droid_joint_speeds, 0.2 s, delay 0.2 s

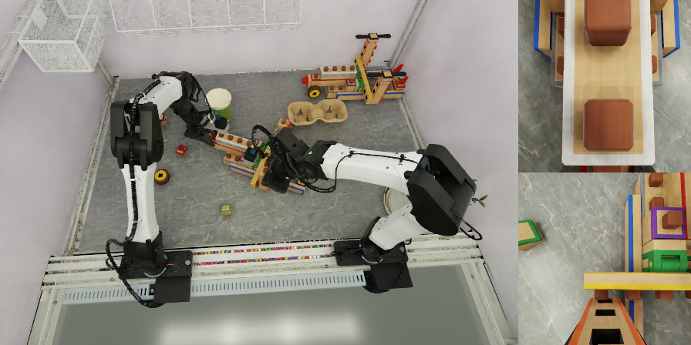R joints 49 85 50 -25 -7 -15, 215 -22 92, 23 47 -85, 91 -41 2, 31. L joints -10 133 108 -73 30 107, 393 145 52, -22 -46 -86, -91 42 1, 31. Camera -163 7 844, 47 -1 -88, -6 -100 -2

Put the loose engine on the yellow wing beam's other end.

[0.00, 0.01, 0.01, -0.01, 0.00, 0.00, 1.00, 0.00, 0.00, 0.00, 0.00, 0.00, 0.00, 1.00]
